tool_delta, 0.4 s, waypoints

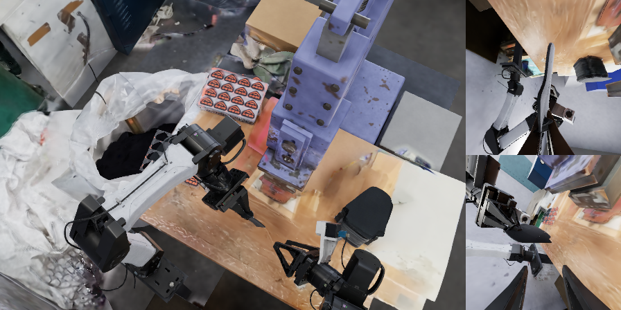R 117 1006 176, -69 32 65, 57 79 22, 52. L 28 966 243, 54 67 -51, 68 1 73, 8. Camera 1176, 0 93 37, 100 0 0

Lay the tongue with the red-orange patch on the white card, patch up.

R502499511502505455494 L500500500500500500492
